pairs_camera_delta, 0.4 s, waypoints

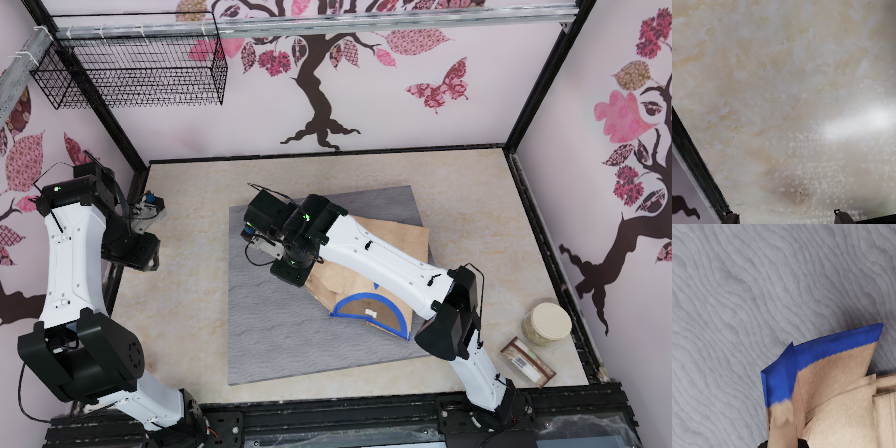R -85 88 800, -18 37 91, 41 -81 41, 12. L -395 77 809, -1 48 88, 96 26 -13, 44. Camera 922, -1 -54 -84

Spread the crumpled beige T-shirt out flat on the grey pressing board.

R: position x=+34 y=-19 z=-17 rotation rx=+17.5 ry=+6.7 rz=-14.4 grip=-12 | L: position x=+0 y=+0 z=+0 grip=+1
